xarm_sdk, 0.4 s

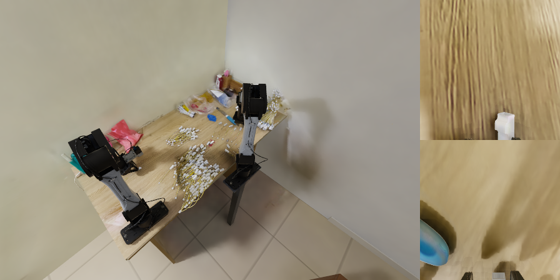R 298 -446 23, 13 -15 -98, -78 -63 -1, 28. L 296 231 20, 10 -50 -86, -98 -18 0, 29. Camera -354 126 829, 59 -31 -75, -47 -88 0
right.set_servo_cartesian([298.4, -446.2, 23.0, -179.6, -11.6, -50.9])
right.set_gripper_position(262)
left.set_servo_cartesian([296.0, 230.5, 20.4, -179.8, -30.4, -79.5])
left.set_gripper_position(267)

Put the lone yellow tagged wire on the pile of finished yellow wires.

right.set_servo_cartesian([287.4, -439.4, 12.7, -180.1, -9.3, -50.4])
right.set_gripper_position(261)
left.set_servo_cartesian([285.8, 225.4, 12.3, -181.8, -30.2, -79.0])
left.set_gripper_position(261)
